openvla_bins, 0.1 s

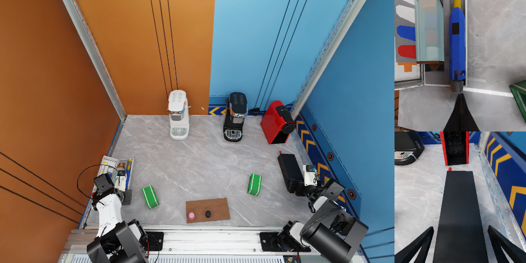R 500 243 871, 1 -22 98, 100 3 0, 94. L -354 313 844, -13 30 95, 99 3 13, 1. Camera 877, 0 -64 -76

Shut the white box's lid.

128 131 131 128 128 128 253 128 127 129 128 128 128 2
